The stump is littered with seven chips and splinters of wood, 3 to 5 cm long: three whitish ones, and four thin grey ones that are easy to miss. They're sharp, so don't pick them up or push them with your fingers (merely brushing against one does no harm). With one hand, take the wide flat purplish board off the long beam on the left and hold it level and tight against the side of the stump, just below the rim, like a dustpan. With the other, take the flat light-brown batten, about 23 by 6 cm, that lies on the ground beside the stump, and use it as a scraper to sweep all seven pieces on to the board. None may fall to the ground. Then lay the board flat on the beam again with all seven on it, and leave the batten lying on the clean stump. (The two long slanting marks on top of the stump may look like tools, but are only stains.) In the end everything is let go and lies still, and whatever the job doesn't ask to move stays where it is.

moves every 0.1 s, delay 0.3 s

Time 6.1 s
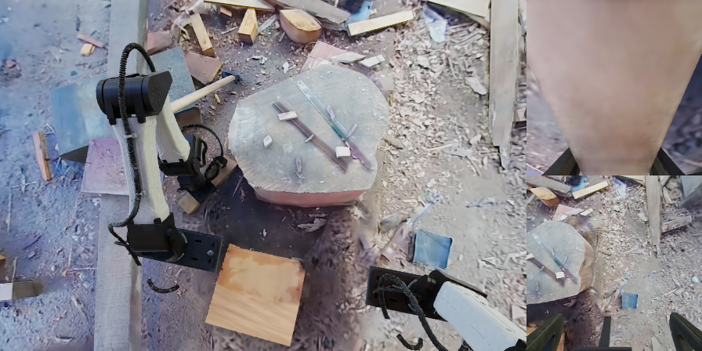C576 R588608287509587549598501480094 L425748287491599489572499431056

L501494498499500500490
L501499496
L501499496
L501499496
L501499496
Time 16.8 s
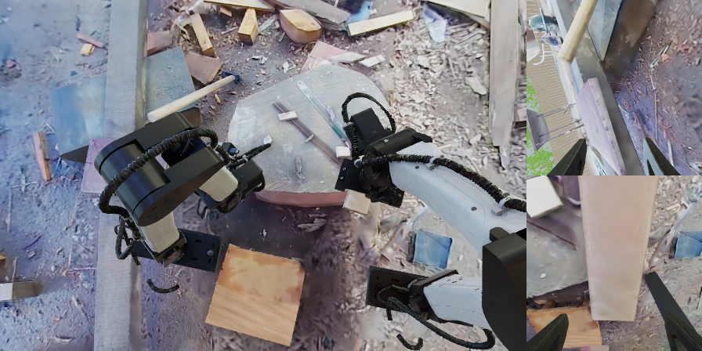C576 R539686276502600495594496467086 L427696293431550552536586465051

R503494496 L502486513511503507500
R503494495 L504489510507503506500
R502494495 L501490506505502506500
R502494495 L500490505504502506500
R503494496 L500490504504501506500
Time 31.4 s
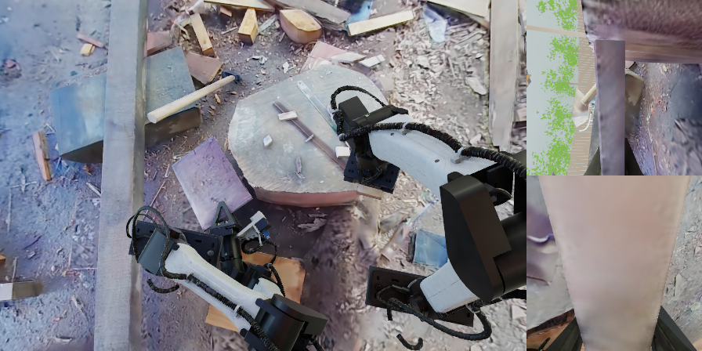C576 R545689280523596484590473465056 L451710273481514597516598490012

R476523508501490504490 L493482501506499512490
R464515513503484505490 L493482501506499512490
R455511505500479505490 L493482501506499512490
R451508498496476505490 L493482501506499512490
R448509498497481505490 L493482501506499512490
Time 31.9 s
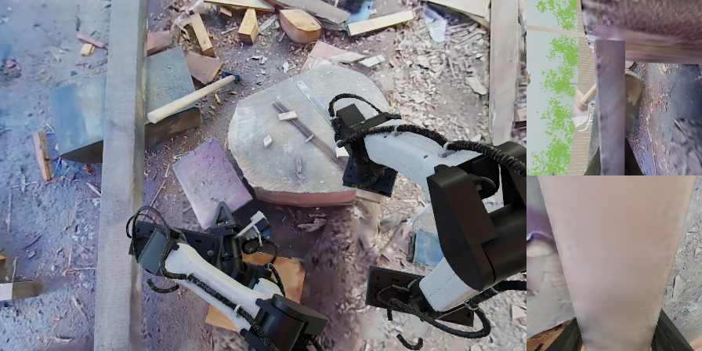C576 R544694279524596484591472470056 L452710273481514597517598490012

R447509498497485505490 L493482501506499512490
R446509498497490504490 L493482501506499512490
R446509498496493504490 L494482501506499512490
R446509498496496503490 L495483502506499511490
R447510497496500503490 L495483502506500511490
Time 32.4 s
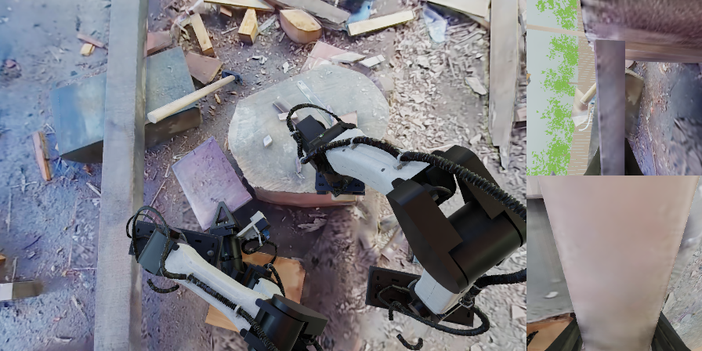C576 R527695279524597490597476494056 L451710273480514597516598489012

R448510495496503502490 L495483502506500511490
R449510494496505501490 L495483502506500511490
R449510493495508500490 L495483502506500511490
R450511493495510499490 L495483503506500511490
R455512492495511499490 L495483503506500511490
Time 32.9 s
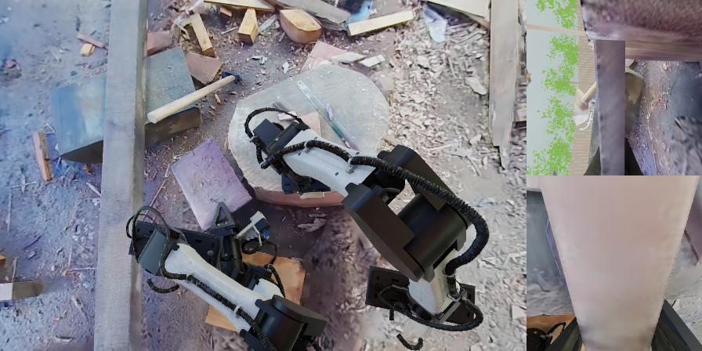C576 R508696281521598492598479502056 L451710272479514597516598490012

R460512490495511498490 L495483503506500511490
R470512488495510498490 L495483502506500511490
R476512488495509498490 L495483503506500511490
R486495496498505500490 L496484502505500510490
R491478504502502501490 L496485502505500509490
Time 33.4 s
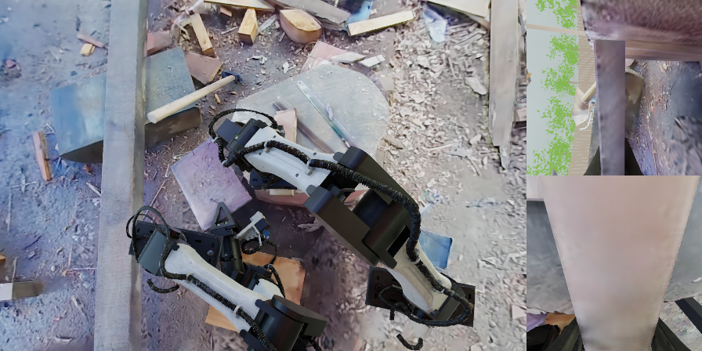C576 R491696283519598491598480494056 L451709272479513597516598490012

R504472500501499500490 L496485502505500509490
R514468496500498499490 L496485502505500509490
R521471509502492502490 L496485502505500509490
R528479524504488505490 L496485502505500509490
R545491542505482506490 L496486502505500509490
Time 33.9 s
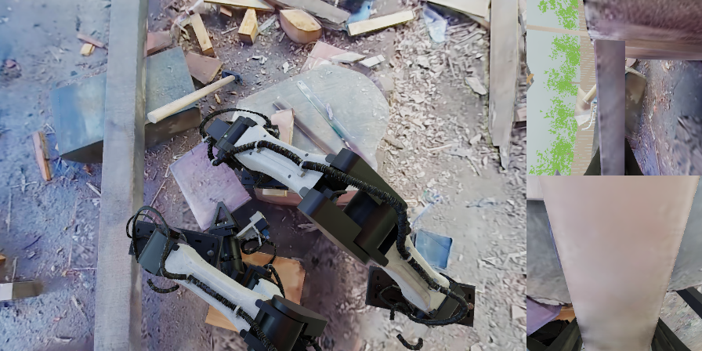C576 R488693282520597489597479491056 L451709273479512597514598490012

R555498554506477506490 L497487502504500508490
R559499562507471507490 L498490501503500506490
R557498567508467508490 L499492501503500505490
R555502570508465509490 L499492501502500505490
R554508572507463508490 L499492501502500505490
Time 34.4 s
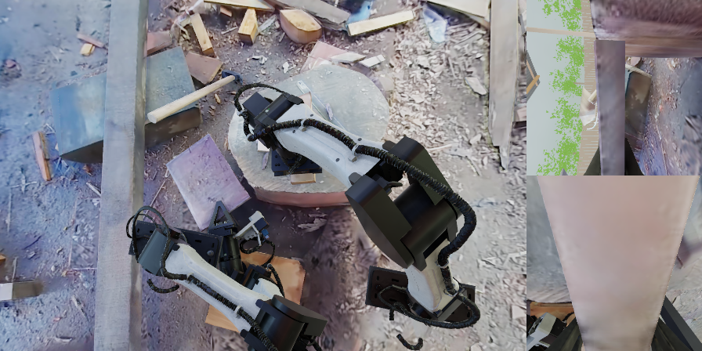C576 R508686291518598490598482503056 L450707273479510597511599492012

R547507567506464509490 L499493501502500504490
R540506562506466511490 L499493501502500504490
R525506553506471510490 L499493501502500504490
R513508543506476509490 L499493501502500504490
R498510530504482508490 L499493501502500504490
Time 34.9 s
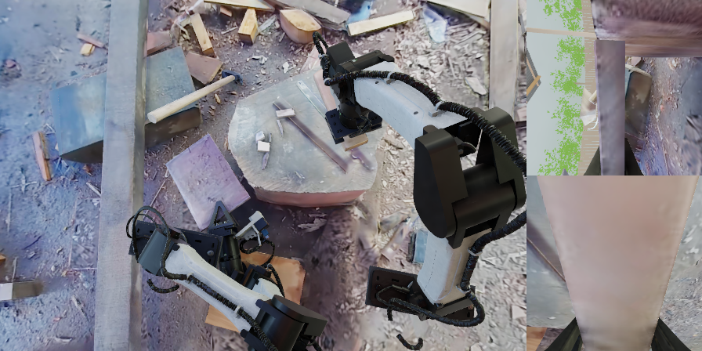C576 R536686312512599496594490534056 L450707273479509597510599493012

R488510523504488507490 L499493501502500504490
R487508512502493504490 L500493503501503505490
R492507502499496501490 L501492505500505506490
R492507502 L506492507499508505490
R491507503 L512490508499510503490
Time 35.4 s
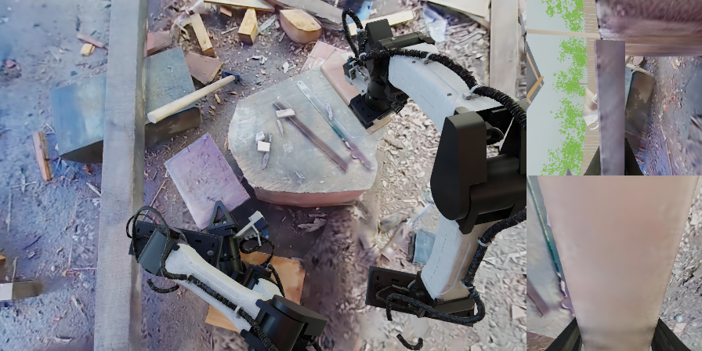C576 R547686320510599499585492552056 L450706273478508597508599494012

R491507505 L516494507499510500490
R490507506 L519499505498508497490
R490507507501498502490 L513506502497505496490
R490507507501498502490 L507511500497502495490
R490507507501498502490 L505511498497501494490
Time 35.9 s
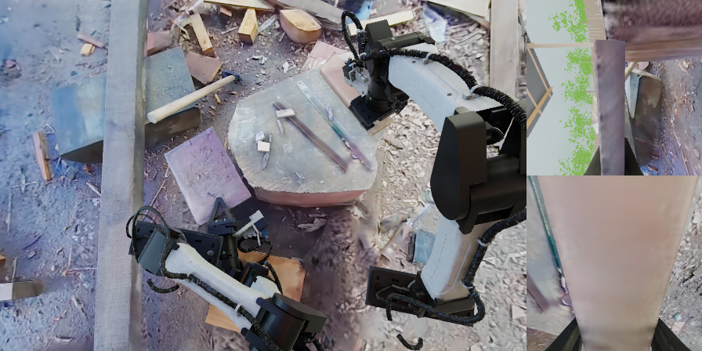C576 R547686319510599497585493553056 L451703275485505599500600495012

R490507507502498502490 L505511498497501494490
R490507508502498502490 L504511499497501494490
R490507508502498502490 L503510499497501494490
R490507508502498502490 L503510499497501494490
R490507508502498502490 L503510499497501494490
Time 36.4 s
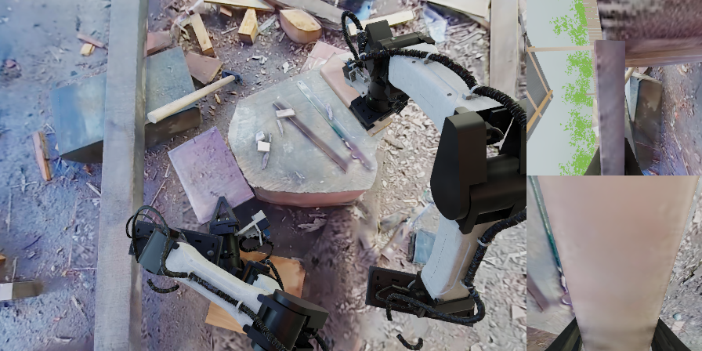C576 R547686319510599497585493553056 L453703275486505599499600494012

R490507508502498502490 L503510500497501494490
R491507508502499502490 L503510499497501494490
R493505508502499502490 L503509500497501495490
R495501508502500502490 L503508500498501496490
R496499508503500502490 L503507500498501496490
R496498508503500502490 L503507499498501496490
R497499506502500502490 L503507499498501496490
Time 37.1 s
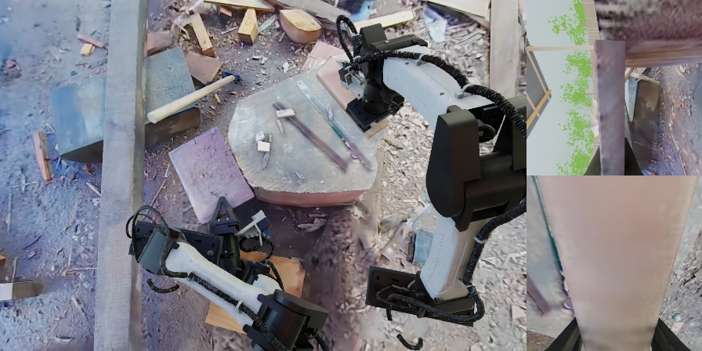C576 R546688318511599496584493554056 L453704275486506599500600494012

R497499506502500502490 L503507500498501496490
R497499506502500502490 L503507500498501496490
R497500506502500502490 L503507500498501496490
R497499506502501502490 L503507499498501496490
R497499506502501502490 L503507499498501496490
R497499506502501502490 L503507500498501496490
R497499506502501502490 L503506500498501496490
R497499506502501502490 L503506500498501497490
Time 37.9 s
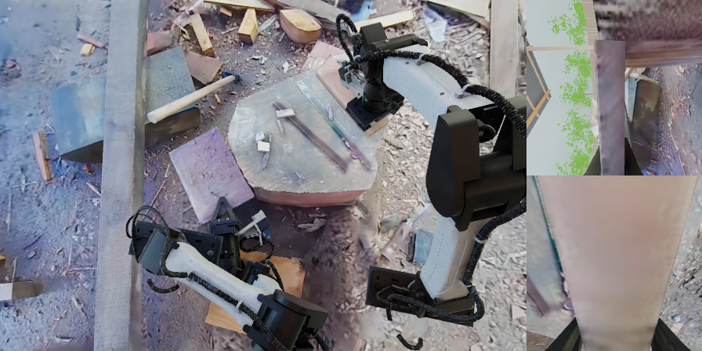C576 R545687319511599497584493554056 L453704275486507599500600493012

R497500506 L503505499499501497490
R498500504 L503505499499501497490
R498501502 L503504500499501497490
L502504500499500497490
L502504500499501497490
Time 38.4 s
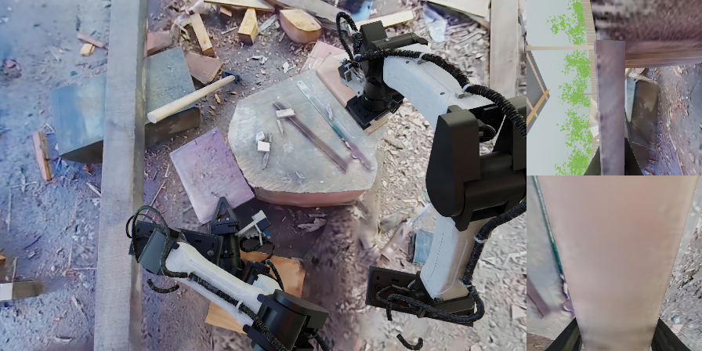C576 R545687320510599498584492554056 L453705275486507599501600493012

L502504500499501497490
L502504500499501497490
L502504500499501497490
L502504500499501497490
L502504500499501497490
L502504500499501497490
L502504500499501497490
L502504500499500497490
R511507506498502497490 L503504499499502497490
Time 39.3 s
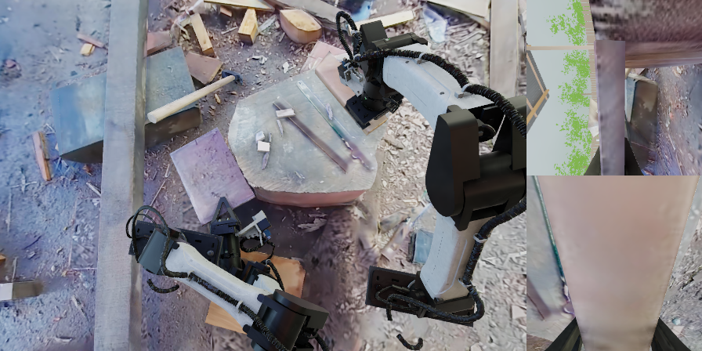C576 R545687320509600498584493554056 L453705275486507599501600493012

R521515511497503494490 L505504498499504497490
R529522515496505492490 L505504498499504497490
R537524511495507490490 L504504498499504497490
R526525505497506493490 L504504499499503497490
R511526498499503496490 L504504499499503497490
R500522494 L504504500499503497490
R497521492 L504504500499503497490
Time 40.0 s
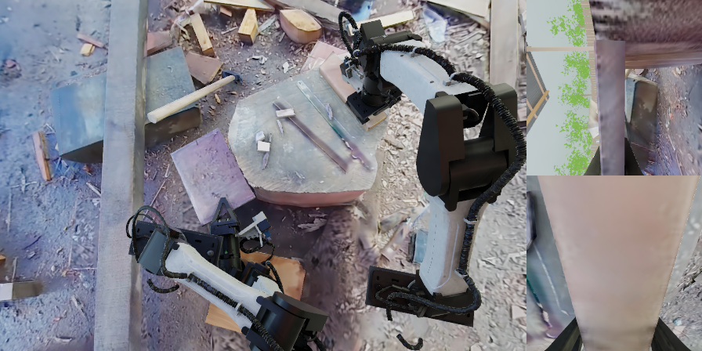C576 R548696326512599495586492551056 L453705275487507599501600493012

R488508490501499498490 L504504500499503497490
R478496490504499499490 L504504500499503497490
R468497484503498500490 L504504500499503497490
R459499478501497502490 L504504500499503497490
R452499471499496502490 L504504500499503497490
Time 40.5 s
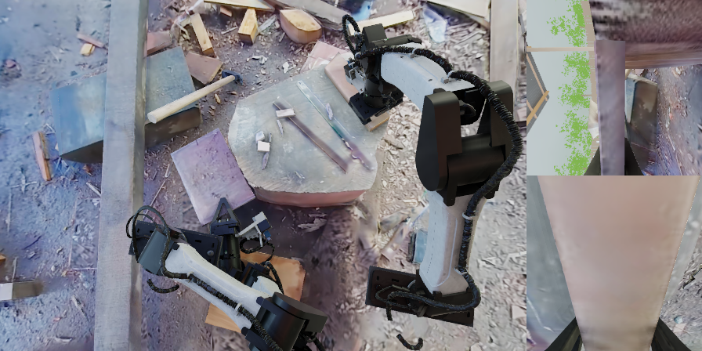C576 R550698326515599497586489549056 L453705275487507599501600493012

R450500466498497502490 L504503500499503498490
R448500460498497502490 L504502500
R449500456497497502490 L504501500
R500500500500500500490 L500500500500500500490
R500500500500500500490
